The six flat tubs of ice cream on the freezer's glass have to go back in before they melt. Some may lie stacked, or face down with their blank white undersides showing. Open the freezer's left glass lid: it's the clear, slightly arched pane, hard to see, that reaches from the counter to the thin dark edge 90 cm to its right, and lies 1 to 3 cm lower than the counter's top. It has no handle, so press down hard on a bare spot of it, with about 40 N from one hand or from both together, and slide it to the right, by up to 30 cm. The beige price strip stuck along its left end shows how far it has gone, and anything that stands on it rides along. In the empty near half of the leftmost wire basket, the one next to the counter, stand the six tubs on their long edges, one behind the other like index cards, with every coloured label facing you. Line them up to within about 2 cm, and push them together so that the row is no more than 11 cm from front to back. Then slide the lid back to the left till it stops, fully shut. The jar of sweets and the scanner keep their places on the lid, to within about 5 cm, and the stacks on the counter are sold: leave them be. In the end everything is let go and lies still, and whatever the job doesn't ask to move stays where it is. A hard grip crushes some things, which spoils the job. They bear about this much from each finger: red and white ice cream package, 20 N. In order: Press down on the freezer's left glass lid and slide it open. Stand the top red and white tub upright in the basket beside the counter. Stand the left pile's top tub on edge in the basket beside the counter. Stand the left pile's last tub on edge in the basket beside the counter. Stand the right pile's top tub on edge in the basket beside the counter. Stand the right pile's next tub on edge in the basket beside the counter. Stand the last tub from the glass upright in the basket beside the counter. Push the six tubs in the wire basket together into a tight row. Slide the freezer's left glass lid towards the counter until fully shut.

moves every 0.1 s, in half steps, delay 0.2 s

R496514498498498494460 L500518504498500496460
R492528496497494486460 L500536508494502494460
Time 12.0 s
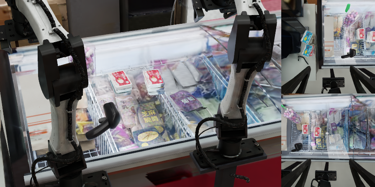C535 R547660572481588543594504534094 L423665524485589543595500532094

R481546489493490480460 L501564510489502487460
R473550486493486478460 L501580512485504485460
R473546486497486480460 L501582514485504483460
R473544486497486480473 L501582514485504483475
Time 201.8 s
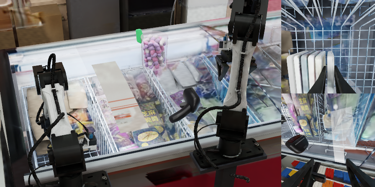C535 R571724579479597490592523532079 L437810561531594514533503406020

L500504496
L500504496
L500504496
L498502500
L498498506502500500500
L495484514504500502500
L493470522508500502500
L493462522508500502500
L493458520508500502500
L493450522508500502500
L490442530510500503500
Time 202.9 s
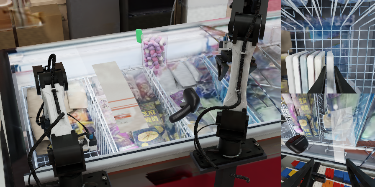C535 R571724579479597490592523532079 L437810560532594513533502406020

L488432533510500503500
L490428532508500502500
L490414528508500502500
L493402522506500502500
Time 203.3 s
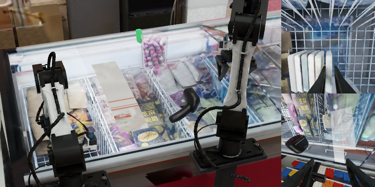C535 R571724579479597490592523532079 L437808560532594513533502406020

L493398520506500502500
L491402524508500502500
L493424520506500502500
L495446512
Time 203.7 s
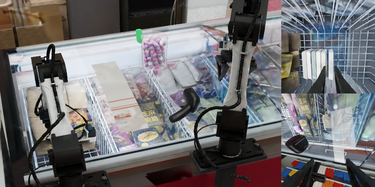C535 R571724579479597490592523532079 L437799562531594515533504406020

L498462506
L498466504
L496466506
L495468512
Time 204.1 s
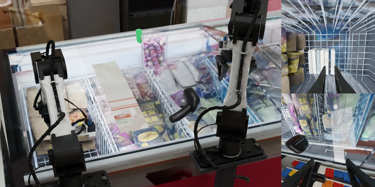C535 R571724579479597490592523532079 L437795563531594516533505406020

L495474514
L496486508
hold
L500506494
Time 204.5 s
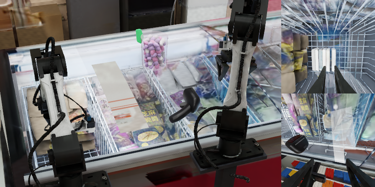C535 R571724579479597490592523532079 L436791565530594517533507406020

L500506494
L500504498
L500504498
L500504498
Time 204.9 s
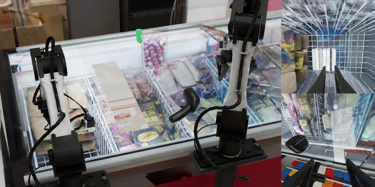C535 R571724579479597490592523532079 L436790564530594517533507406020

L498504498
L498504498
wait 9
R498500500500500500460 L500482494498500500479
R498500500500500500460 L503460488496500500479
R500500498500500500460 L505432484496500500494
R500500500500500500460 L503400490
R500500500500500500469 L500388500506500502500
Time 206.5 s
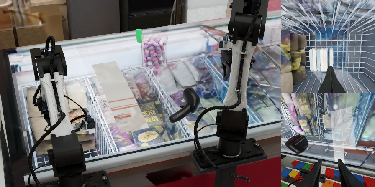C535 R571724579479597490592523532036 L437790561531594514533504406000

R498500500500500500493 L500388494508500502500
R500500500 L505398482
R500500500 L508402470
R500500498 L505426480
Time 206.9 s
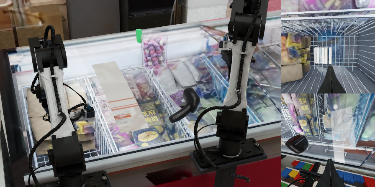C535 R571724579479597490592523532000 L437777561531594517533506406000

L505422480
L505420476502500502500
L508406466
L505422478
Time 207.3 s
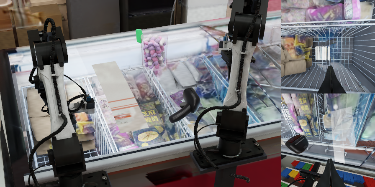C535 R571724579479597490592523532000 L438764557530594518533507406000

L505420484502496504500
L507422476502494506500
L510410466500490508500
L519400475501480512500
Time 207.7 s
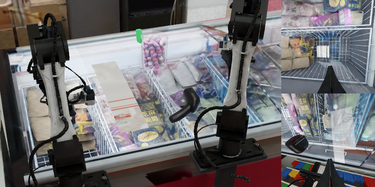C535 R571724579479597490592523532000 L439752554529594520533510406000

L525400481501470514500
L531424482499470514500
L539448482495462512500
L539466484493452512500
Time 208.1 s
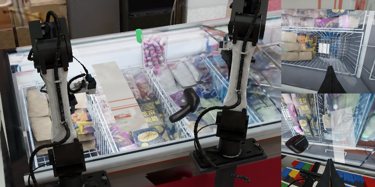C535 R571724579479597490592523532000 L440737551522594525541514410000

L545476482491446512500
L545478484493442512500
L543478484493438512500
L541480484493436512500
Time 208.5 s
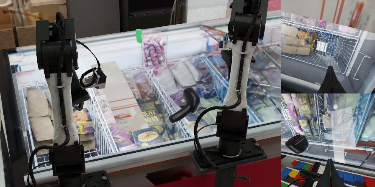C535 R571724579479597490592523532000 L448733547513596525556513418000

L541482482491436512500
L543480482491436512500
L543478484493436512500
L543472490495436512500
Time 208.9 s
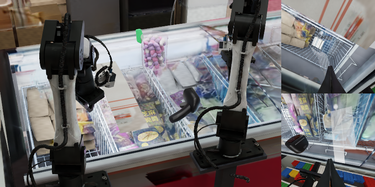C535 R570724578479597490592523532000 L457732543502598520575511435000

L542470496497436514500
L542472496497436514500
L544480492493436514500
L543488486491436514500
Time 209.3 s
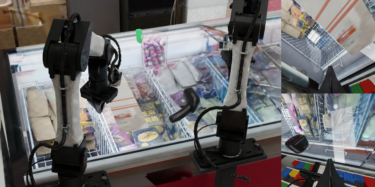C535 R570724578479597490592524532000 L466729539494599514589511457000

R502512508504500498500 L543490484489436515500
R503524516506500498500 L545488484489438515500
R503536516506500498500 L547488487491438516500
R503546516506500498500 L547488485491438516500
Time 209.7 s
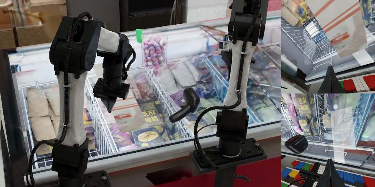C535 R571724578479597490592523532000 L474728536488599507597513479000

R503556512 L550494493495438514500
R501562510 L556498503499438512500
R502558506 L546524507501450510500
R500552502496500500500 L534540504502462508500
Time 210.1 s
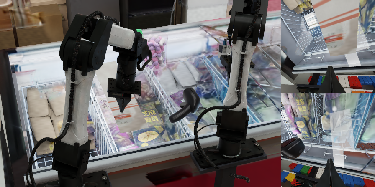C535 R571730580480598494592521533000 L485726535484599498598516509000

R500542500 L522550501500472508500
R500536502 L520548507502478504500
R498532498 L522540509504486502500
R498532496494500502500 L518534507504492502500
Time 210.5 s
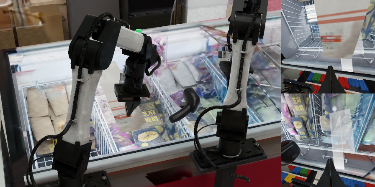C535 R571735580480598494592521533000 L489730535481598493595520526000

R498532496492500502500 L514532501
R498532494492500502500 L510534497
R498530494492500502500 L508534494
R498528494494500502500 L508534494498500504500
